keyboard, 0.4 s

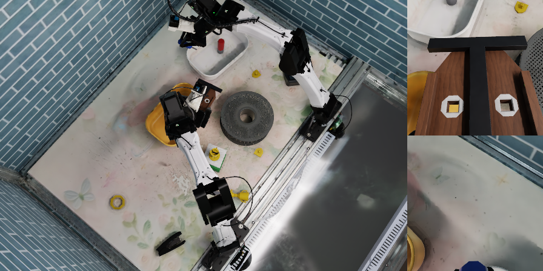R -72 1233 696, -66 75 -9, -3 9 100, 17. L -17 1255 465, 35 69 64, 88 -1 -48, 84. Camera 1417, 0 96 27, 100 0 0

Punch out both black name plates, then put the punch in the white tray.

R> d31 f21 w8 i5 q1 l12 x17 L> x41
